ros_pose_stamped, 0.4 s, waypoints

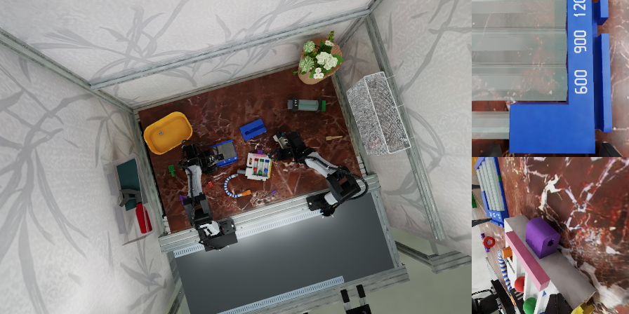R 303 -82 38, 9 77 -63, -7 -62 -78, 0. L 364 222 17, 2 -50 -87, -100 -4 0, 73. Camera 285 116 1378, 5 -1 -100, -27 -96 0
right_pose: {position: {x: 0.3034, y: -0.0817, z: 0.0385}, orientation: {x: -0.901, y: 0.049, z: -0.026, w: 0.431}}
right_gripper: {position: 0.0000}
left_pose: {position: {x: 0.3640, y: 0.2217, z: 0.0171}, orientation: {x: 0.697, y: -0.669, z: 0.184, w: 0.179}}
left_gripper: {position: 0.0732}

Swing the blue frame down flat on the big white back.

right_pose: {position: {x: 0.3037, y: -0.0816, z: 0.0387}, orientation: {x: -0.901, y: 0.050, z: -0.029, w: 0.430}}
left_pose: {position: {x: 0.3634, y: 0.2198, z: 0.0171}, orientation: {x: 0.699, y: -0.667, z: 0.183, w: 0.182}}
left_gripper: {position: 0.0716}
